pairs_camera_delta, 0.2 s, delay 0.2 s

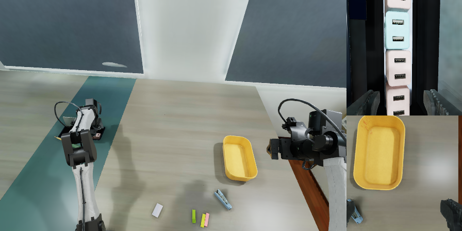R 399 127 618, 3 23 97, 100 3 -4, 81. L -487 96 1015, -38 49 78, 8 -83 56, 40. Camera 838, 3 -69 -73

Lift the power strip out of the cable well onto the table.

R: position x=+0 y=+0 z=+0 | L: position x=-11 y=+15 z=+18 rotation rx=-0.5 ry=+0.2 rz=-0.1 grip=+1
